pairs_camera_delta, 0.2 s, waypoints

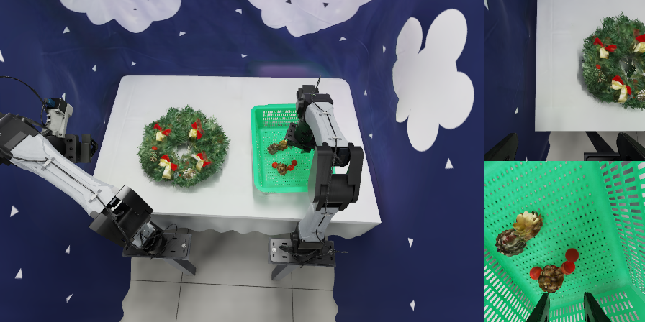R 189 -42 974, -2 44 90, 92 35 -15, 33. L -427 -39 745, 3 -11 99, 100 4 -3, 92. Camera 953, 1 -46 -89

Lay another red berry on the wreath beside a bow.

R: position x=+4 y=+13 z=+12 rotation rx=-2.9 ry=+0.9 rz=+0.0 grip=+1 | L: position x=+0 y=+0 z=+0 rotation rx=+0.1 ry=+0.1 rz=+0.1
